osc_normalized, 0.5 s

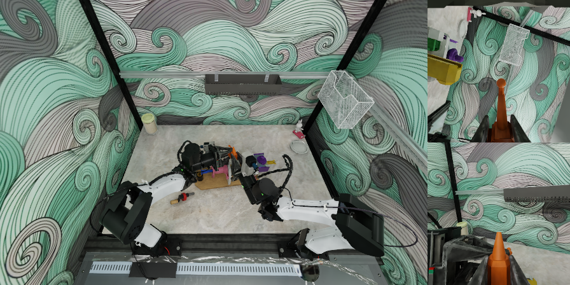R 285 -15 290, 90 39 20, 40 -91 -4, 23. L 324 -1 261, 40 -91 -4, 30 9 95, 26. Camera -132 66 861, 65 1 -76, 1 -100 0

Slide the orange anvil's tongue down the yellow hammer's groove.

[-0.002, -0.002, 0.003, 0.015, 0.001, 0.000, 1.00, -0.016, 0.040, -0.007, 0.003, 0.005, -0.001, 0.01]
